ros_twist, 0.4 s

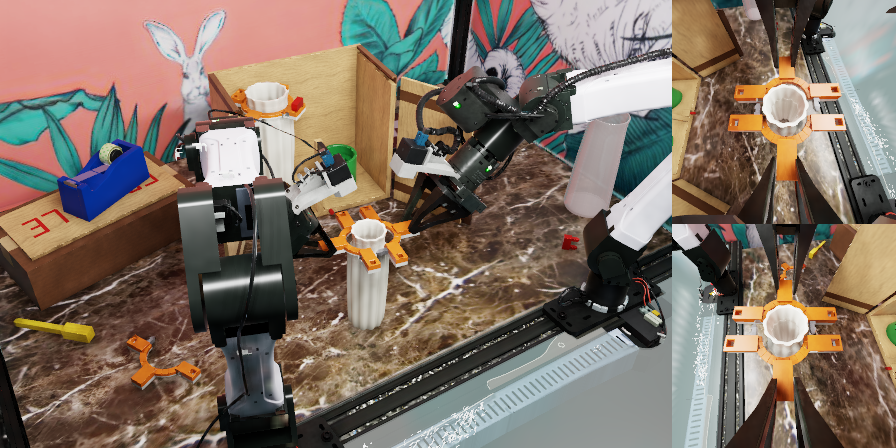R 150 -25 174, 12 72 -69, 99 -17 -1, 20. L 175 113 172, -13 -68 -72, -98 18 1, 20. Camera -474 480 797, 67 -40 -62, -51 -86 0

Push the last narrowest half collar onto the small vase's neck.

right_twist: {linear: {x: -0.001, y: 0.001, z: 0.001}, angular: {x: 0.00, y: 0.00, z: 0.00}}
right_gripper: {position: 0.008}
left_twist: {linear: {x: -0.001, y: -0.001, z: 0.001}, angular: {x: 0.00, y: 0.00, z: -0.01}}
left_gripper: {position: 0.007}
